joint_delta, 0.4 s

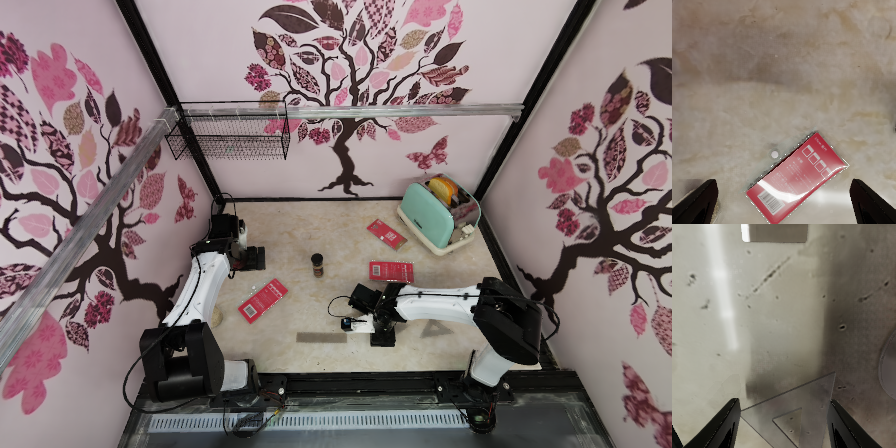R joints 58 97 54 -46 0 -29, 147 -65 28, 2 2 -100, 100 -3 1, 60. L joints 6 79 63 -48 2 2, 327 338 165, 45 3 -89, 8 -100 1, 92. Camera -129 64 881, 64 -1 -76, -2 -100 -1

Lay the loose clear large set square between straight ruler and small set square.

R502520489513499496514 L500500500500500500501
